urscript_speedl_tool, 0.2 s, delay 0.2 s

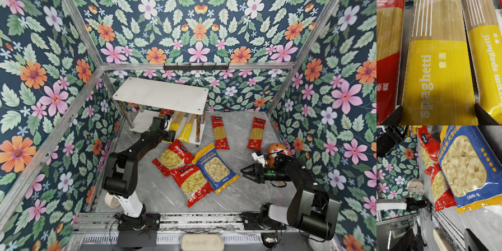R 276 751 299, -89 41 20, 42 91 -1, 58. L -125 774 565, 25 73 64, 95 -4 -32, 72. Camera 897, -1 78 63, 100 1 0

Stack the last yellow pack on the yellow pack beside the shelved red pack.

speedl(in_tool([0.003, 0.124, 0.043, 0.00, 0.01, 0.06]), a=5) # right
rq_move(99) # right
speedl(in_tool([-0.003, 0.002, -0.001, 0.01, 0.01, -0.01]), a=5) # left
rq_move(168) # left
